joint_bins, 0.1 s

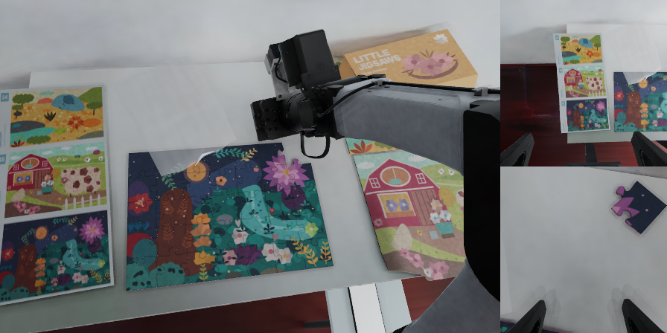R joints 13 109 61 -12 1 3, 426 -134 32, 50 10 -86, 18 -98 -2, 75. L joints 13 76 97 -84 7 11, 275 272 316, 47 -2 -88, 0 -100 2, 95. Camera 78 12 582, 41 -13 -90, -13 -99 8

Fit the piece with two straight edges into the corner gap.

129 135 134 133 139 138 207 128 128 128 128 128 128 255
